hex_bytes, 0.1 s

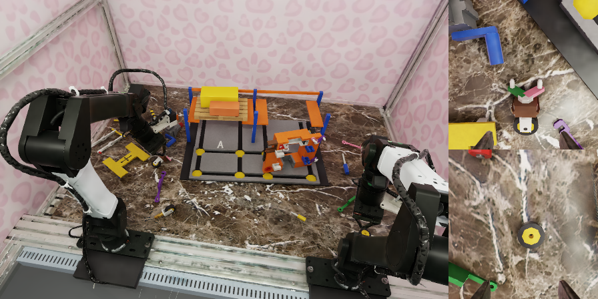R 383 673 370, 19 98 -6, -42 3 -91, 55. L -220 671 617, 20 95 23, 73 1 -69, 55. Camera 746, 0 74 67, 100 0 0

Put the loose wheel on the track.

8047F97FD7FE80380B71F800800800800800800718
